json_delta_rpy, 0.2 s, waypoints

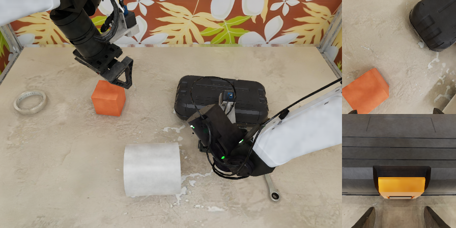R 335 -114 22, 79 -12 -61, -15 -99 1, 61. L 404 147 152, 17 -29 -94, -70 -71 9, 92. Camera -53 28 542, 65 -2 -76, -2 -100 1

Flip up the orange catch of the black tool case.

{"right": {"position": {"x": 0.8, "y": 0.3, "z": -1.1}, "rotation": {"roll": 0.3, "pitch": 0.0, "yaw": 0.1}, "grip": 0.64}, "left": {"grip": 1.00}}
